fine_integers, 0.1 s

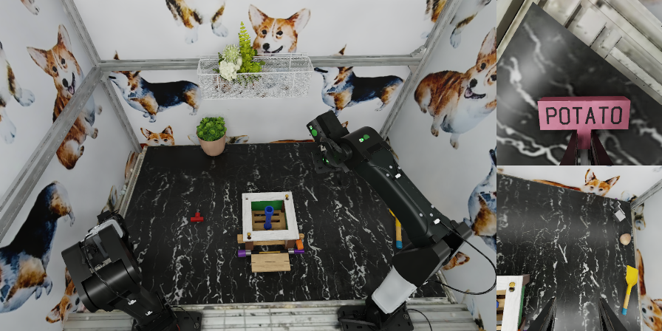R 365 -189 313, 59 -20 -78, 1 -97 25, 42. L 166 474 15, -16 21 -97, 80 60 0, 11. Camera -130 61 891, 64 -1 -76, -3 -100 -1
36504,-18897,31349,27551,1244,8943,4198,16550,47391,1474,-12962,-25957,-1685,1129

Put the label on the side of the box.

36503,-18897,31349,27541,1221,8920,4172,16606,47378,1946,-12845,-26008,-1670,0
